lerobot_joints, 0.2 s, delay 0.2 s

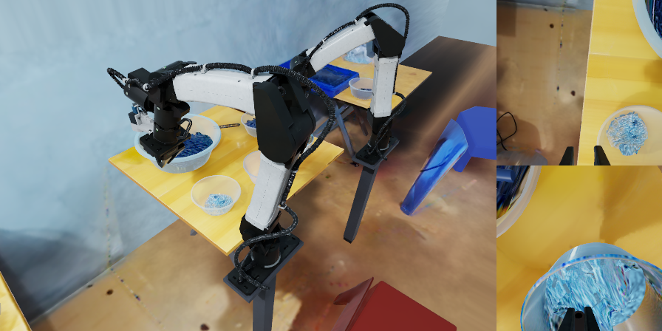R joints 41 99 66 -55 7 83, 246 -124 68, 11 -8 -99, -67 -75 -1, 8. L joints 10 79 73 -65 2 4, 295 356 192, 32 3 -95, 9 -100 0, 16. Camera -280 681 676, 52 -58 -62, -74 -67 0
{"right_j1.pos": 40.8, "right_j2.pos": 99.2, "right_j3.pos": 66.1, "right_j4.pos": -55.2, "right_j5.pos": 7.2, "right_j6.pos": 82.6, "right_grip.pos": 8, "left_j1.pos": 9.7, "left_j2.pos": 79.2, "left_j3.pos": 73.1, "left_j4.pos": -65.3, "left_j5.pos": 1.5, "left_j6.pos": 4.1, "left_grip.pos": 17}

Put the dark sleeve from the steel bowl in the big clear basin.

{"right_j1.pos": 41.0, "right_j2.pos": 96.8, "right_j3.pos": 66.7, "right_j4.pos": -57.3, "right_j5.pos": 7.2, "right_j6.pos": 82.6, "right_grip.pos": 0, "left_j1.pos": 9.7, "left_j2.pos": 79.2, "left_j3.pos": 73.1, "left_j4.pos": -65.3, "left_j5.pos": 1.5, "left_j6.pos": 4.1, "left_grip.pos": 16}
